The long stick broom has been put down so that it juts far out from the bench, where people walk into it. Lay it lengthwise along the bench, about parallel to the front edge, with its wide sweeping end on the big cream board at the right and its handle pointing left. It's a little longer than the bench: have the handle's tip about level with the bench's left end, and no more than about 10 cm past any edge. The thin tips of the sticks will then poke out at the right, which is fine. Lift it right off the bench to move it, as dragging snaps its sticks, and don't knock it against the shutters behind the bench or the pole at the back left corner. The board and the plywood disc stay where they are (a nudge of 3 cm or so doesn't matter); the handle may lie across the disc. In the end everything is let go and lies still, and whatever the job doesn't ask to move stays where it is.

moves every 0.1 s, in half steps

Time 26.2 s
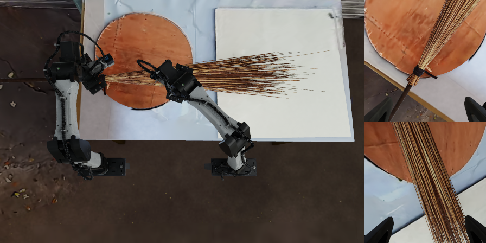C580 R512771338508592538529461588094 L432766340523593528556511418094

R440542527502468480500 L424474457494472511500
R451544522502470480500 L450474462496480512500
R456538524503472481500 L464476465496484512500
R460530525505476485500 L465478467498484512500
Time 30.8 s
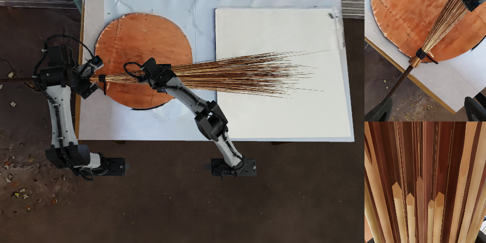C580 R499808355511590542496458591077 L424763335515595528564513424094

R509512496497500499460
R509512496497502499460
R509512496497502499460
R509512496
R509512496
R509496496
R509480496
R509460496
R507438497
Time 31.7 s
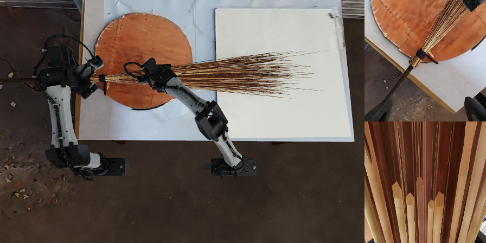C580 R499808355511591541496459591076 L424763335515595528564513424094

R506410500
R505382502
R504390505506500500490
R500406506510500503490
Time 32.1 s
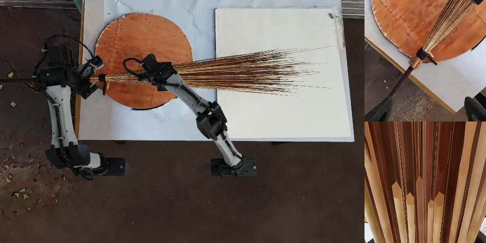C580 R500801354513592537495464593076 L424763335515595528564513424094

R500430506510502503490
R502442506510502503490
R499440509510502504490
R496438512513502505490
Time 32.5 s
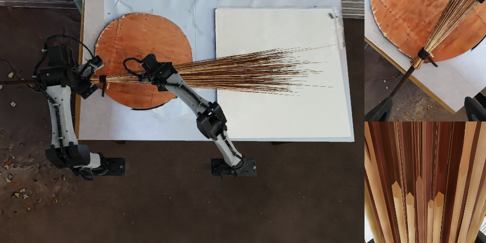C580 R501800353514593535494465594076 L424763334515595528564512424094

R493442514514502507490
R495450513513502505490
R499462507510502503490
R502466506510502503490
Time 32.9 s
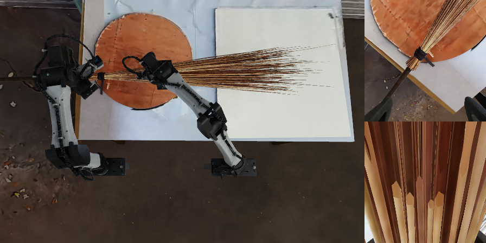C580 R500797354513592538495463593076 L424763334515595528564512424094

R502470504507500501490
R501474502505500502490
R500476500
R497478499
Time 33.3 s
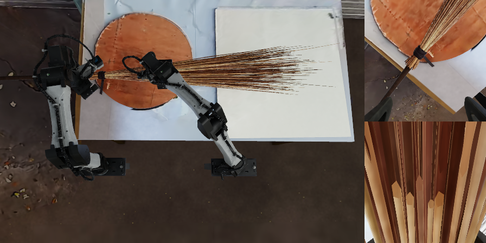C580 R501795355513591539495461592076 L424763334515595528564512424094

R498484501
R498494501
R500504500
R497508499
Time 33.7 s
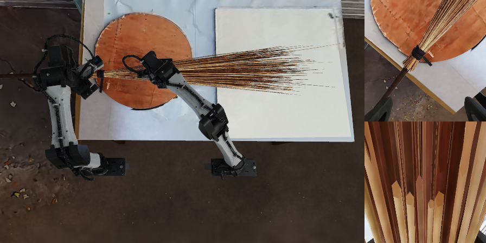C580 R501793355512591541496460591076 L424763334515595528564512424094

R497508499
R498508501
R500508500
R500508500
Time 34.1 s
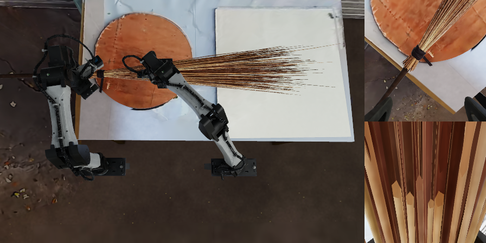C580 R501793355512591541496460591076 L424763334515595528564512424094

R498508501
R497508499
R497508499
R500508500
R500508500
R500508500
R497508499
R500506500
R500506500
R500506500
R497506499
R497506499
R527506513496500502490
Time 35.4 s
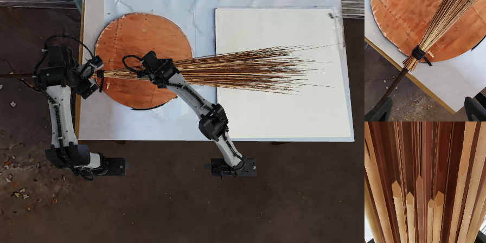C580 R501793355512591541496460591076 L424763334515595528564512424094

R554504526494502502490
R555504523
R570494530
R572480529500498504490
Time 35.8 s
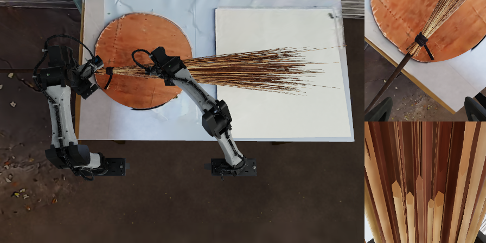C580 R511798359515593535499465594076 L424763334515595528564512424094

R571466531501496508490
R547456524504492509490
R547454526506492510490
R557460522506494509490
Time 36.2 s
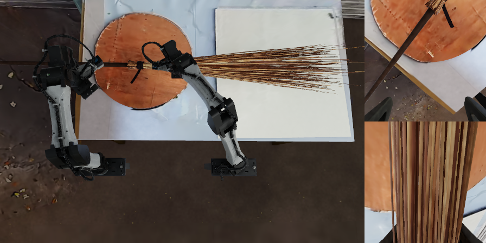C580 R516796364509593536499464593048 L424763334515595528564512424094

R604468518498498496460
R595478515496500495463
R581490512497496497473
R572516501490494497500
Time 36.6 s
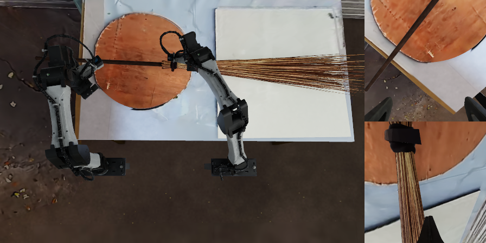C580 R533788370511592539503461592000 L424763334515595528564512424094

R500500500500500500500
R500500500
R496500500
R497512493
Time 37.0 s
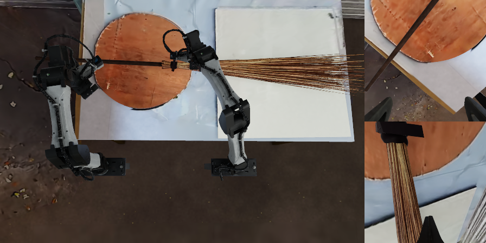C580 R535787371511591541503459591000 L424763334515595528564512424094

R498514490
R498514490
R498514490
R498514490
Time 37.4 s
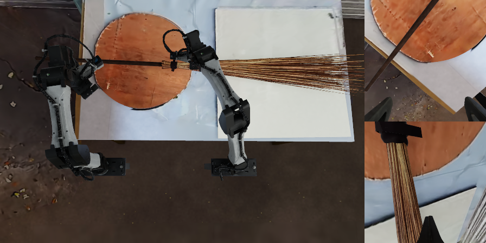C580 R535787371511591541503459591000 L424763334515595528564512424094

R498514490
R498514490
R498514490
R501514491
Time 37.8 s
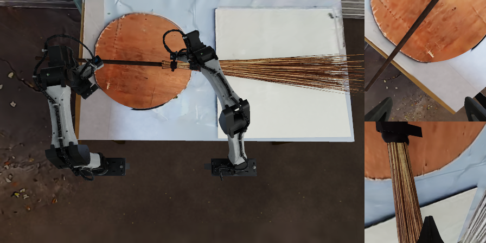C580 R535787371512591540503459591000 L424763335515595528564512424094

R500510494
R498504496
R497502497
hold
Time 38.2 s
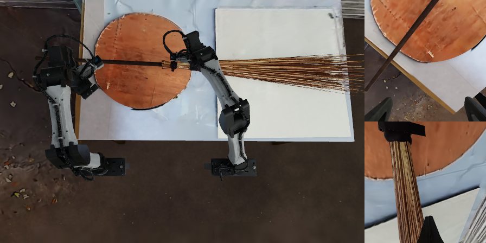C580 R535788370512591539503460592000 L424763335515595528564512424094

R523496488497498499540
R551488481499498498540
R572478475500498500540
R585464481504498500540
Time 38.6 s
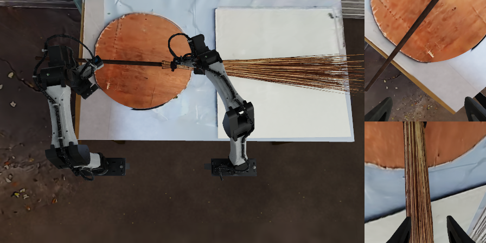C580 R542788365512593536504464593057 L424763335515595528564512424094

R586460484506498500540
R557474492506494500528
R554484489504492498512
R559490485502492499500
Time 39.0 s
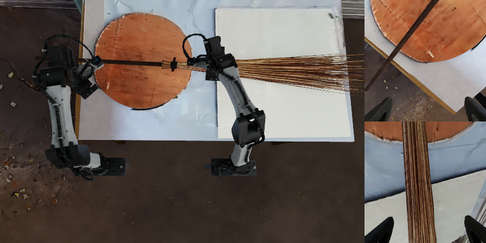C580 R553784362512592537505462592094 L424763335515595528564512424094

R575488478499492498500
R562484488502494499500
R560484488504492498500
R555492486502492499500
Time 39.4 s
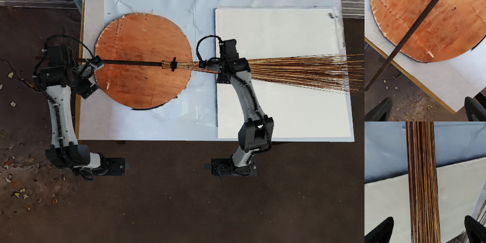C580 R565782358513592537506462592094 L424763335515595528564512424094

R558498483500490500500
R556496488502492499500
R539494495504492498500
R526502500504492498500
